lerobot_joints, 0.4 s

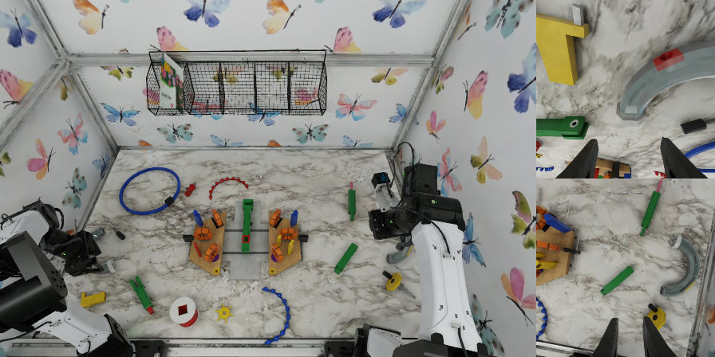R joints -12 69 73 -71 -9 -21, 256 -334 233, 42 8 -90, 18 -98 0, 25. L joints 37 94 61 -61 14 -82, 228 427 77, 9 -23 -97, 87 49 -4, 58. Camera -122 -60 883, 63 0 -78, 0 -100 0
{"right_j1.pos": -12.4, "right_j2.pos": 68.9, "right_j3.pos": 72.5, "right_j4.pos": -70.6, "right_j5.pos": -8.7, "right_j6.pos": -21.2, "right_grip.pos": 26, "left_j1.pos": 36.6, "left_j2.pos": 93.9, "left_j3.pos": 60.7, "left_j4.pos": -61.3, "left_j5.pos": 14.4, "left_j6.pos": -82.2, "left_grip.pos": 62}

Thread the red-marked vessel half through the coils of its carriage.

{"right_j1.pos": -12.4, "right_j2.pos": 68.9, "right_j3.pos": 72.5, "right_j4.pos": -70.6, "right_j5.pos": -8.7, "right_j6.pos": -21.2, "right_grip.pos": 27, "left_j1.pos": 36.7, "left_j2.pos": 94.5, "left_j3.pos": 57.9, "left_j4.pos": -57.2, "left_j5.pos": 17.1, "left_j6.pos": -82.5, "left_grip.pos": 62}
